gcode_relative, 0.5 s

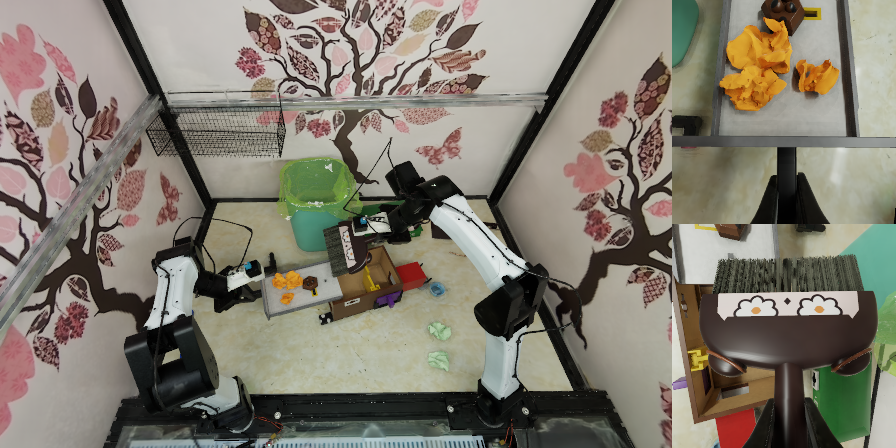R 376 -49 241, 19 44 -88, 94 17 29, 22. L 254 293 153, 16 -57 -81, -97 -26 0, 12. Camera -124 62 889, 64 0 -76, -2 -100 -1

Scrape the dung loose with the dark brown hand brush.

T1 G91 G1 X0.4 Y-0.2 Z-0.2 A0.0 B0.0 C0.0 S0.0
T2 G91 G1 X0.0 Y0.0 Z0.0 A0.0 B0.0 C0.0 S0.0
